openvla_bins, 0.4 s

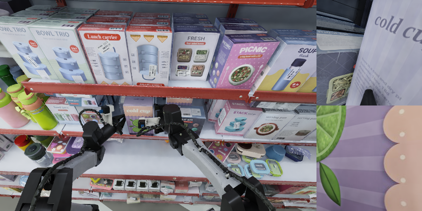R -12 42 720, -42 -31 85, 2 -94 -34, 89. L -159 50 733, 61 -58 54, 75 22 -62, 0. Camera 1005, 2 -70 -72

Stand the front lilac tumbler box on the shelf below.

127 112 112 136 113 126 242 130 114 110 146 133 134 1
